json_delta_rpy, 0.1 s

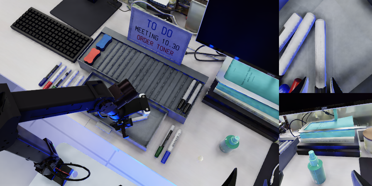R 241 -256 164, 98 19 -8, 18 -97 -17, 88. L 258 157 46, 18 -19 -96, -73 -69 0, 28. Camera 25 -26 867, 38 21 -90, 48 -88 0

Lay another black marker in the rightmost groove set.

{"left": {"position": {"x": 0.7, "y": -0.9, "z": -4.3}, "grip": 0.33}}
